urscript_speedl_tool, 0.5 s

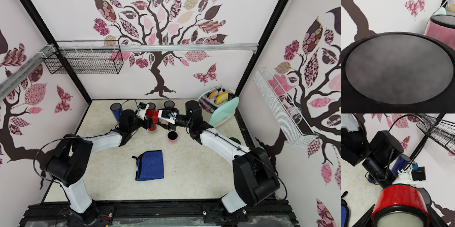R -57 541 427, -93 18 31, 20 -47 86, 64. L -120 651 531, 56 30 77, 82 -3 -58, 65. Camera 798, 0 77 64, 100 0 0

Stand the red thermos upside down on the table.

speedl(in_tool([0.031, -0.072, -0.029, -0.14, 0.47, 0.79]), a=5) # right
rq_move(192) # right
speedl(in_tool([-0.017, 0.000, 0.002, -0.01, -0.01, 0.00]), a=5) # left
rq_move(186) # left
